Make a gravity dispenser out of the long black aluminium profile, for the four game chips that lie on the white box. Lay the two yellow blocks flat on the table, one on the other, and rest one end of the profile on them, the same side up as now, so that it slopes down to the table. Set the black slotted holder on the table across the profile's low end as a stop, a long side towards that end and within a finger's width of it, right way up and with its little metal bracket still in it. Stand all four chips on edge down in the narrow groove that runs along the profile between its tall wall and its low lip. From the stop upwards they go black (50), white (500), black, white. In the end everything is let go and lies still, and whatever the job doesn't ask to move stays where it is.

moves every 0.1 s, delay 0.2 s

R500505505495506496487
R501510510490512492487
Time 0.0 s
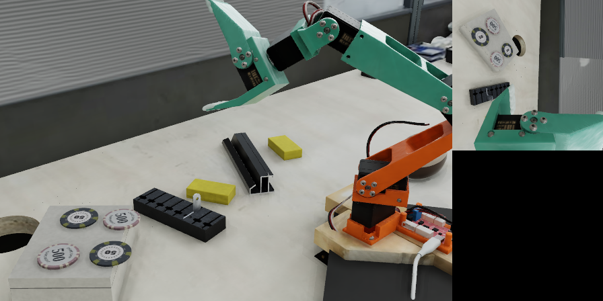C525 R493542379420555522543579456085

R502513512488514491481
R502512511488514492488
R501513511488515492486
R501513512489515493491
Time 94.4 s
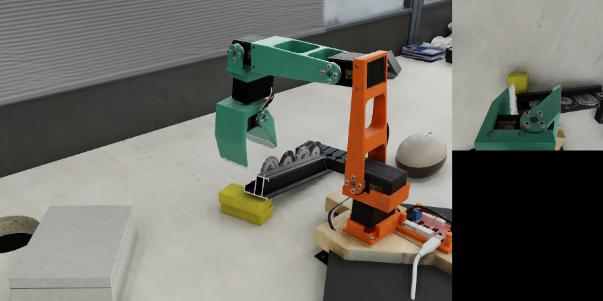C525 R504570401495600508439503420045

R493482507513500513500
R494483506512500512500
R494483506511500512500
R494483507512500512500
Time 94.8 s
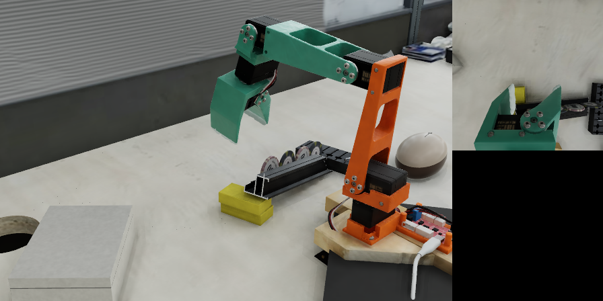C525 R501563404476594526439506421045

R497490504507500507500
R500496500
hold
hold
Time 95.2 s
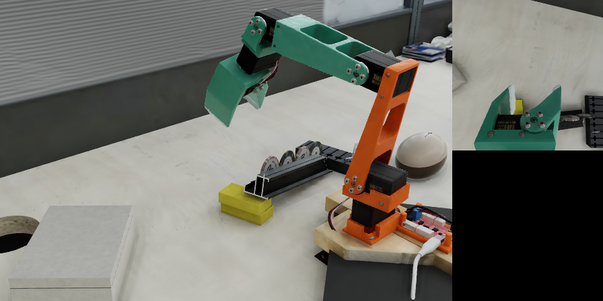C525 R499558406466587536438508422045

hold
hold
hold
hold
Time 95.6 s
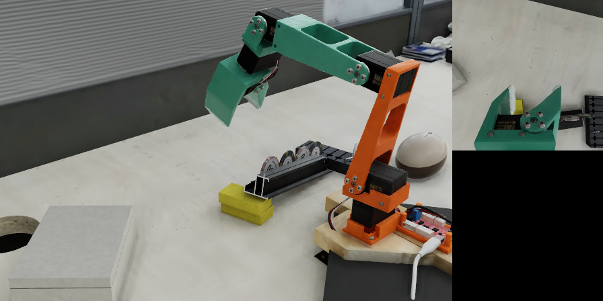C525 R499558406465586537438508422045

hold
hold
hold
hold
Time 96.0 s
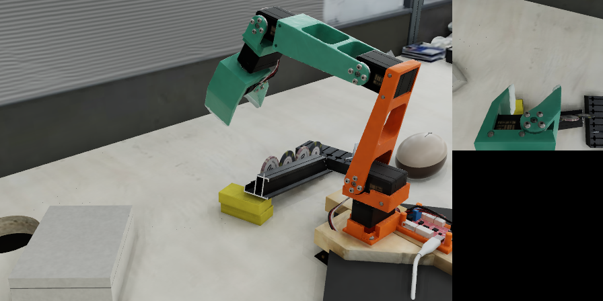C525 R499558406465586537438508422045

hold
hold
hold
hold
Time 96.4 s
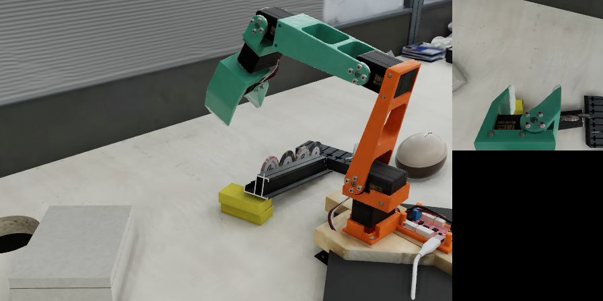C525 R499558406465586537438508422045

done
